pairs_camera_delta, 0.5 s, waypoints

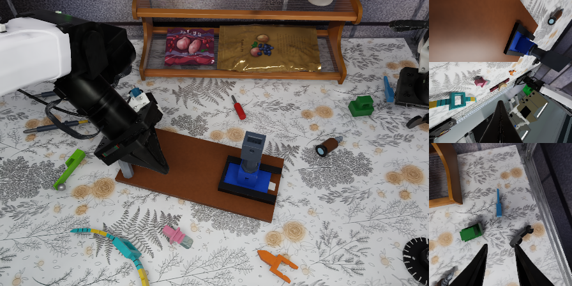R 398 -93 698, 14 5 99, 97 17 -15, 45. L -84 36 546, 59 69 43, 81 -45 -38, 0. Camera 590, 1 -59 -81

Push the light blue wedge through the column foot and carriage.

R: position x=+4 y=-11 z=+29 rotation rx=+4.5 ry=-2.8 rz=-2.7 grip=-1 | L: position x=+0 y=+0 z=-1 rotation rx=+0.1 ry=-0.1 rz=+0.1
